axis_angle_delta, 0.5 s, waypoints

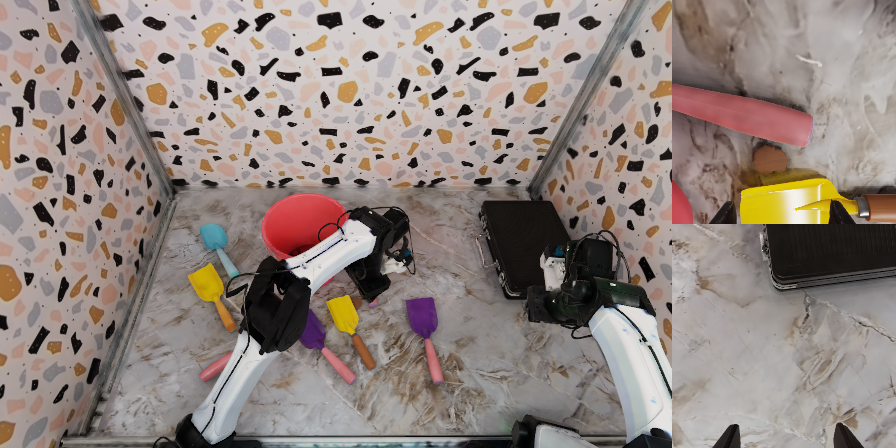R 248 -370 162, 41 -11 -91, -14 -99 6, 49. L 344 -14 74, 2 0 -100, -90 -44 -2, 45. Camera -132 58 876, 65 0 -76, 0 -100 0

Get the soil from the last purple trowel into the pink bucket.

right position: 0.0 0.0 0.0; rotation: 0.09 0.99 -0.06 0.1; gripper: 5.0
left position: 0.5 2.1 -4.8; rotation: 0.69 0.71 0.09 4.3; gripper: 4.5
